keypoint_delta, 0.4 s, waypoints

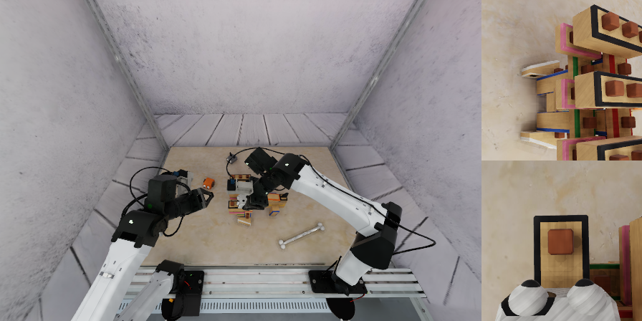R 22 548 272, -46 89 -1, -1 1 100, 58. L -128 527 276, 51 63 59, 78 -63 -1, 52. Camera 784, 0 76 65, 100 0 0

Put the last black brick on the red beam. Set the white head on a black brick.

R500504500499500541499500459 L500500500503497500496503500
